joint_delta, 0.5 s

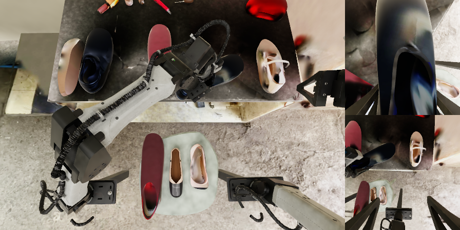R joints -12 78 97 -85 -7 -12, 275 -347 305, 43 3 -90, 3 -100 -2, 93. L joints -45 132 114 -46 8 12, 375 -99 94, 22 -40 -89, -86 -52 2, 73. Camera 135 2 638, 23 -1 -97, -2 -100 1

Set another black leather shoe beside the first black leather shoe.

R500500500500500500501 L511514682291440223472
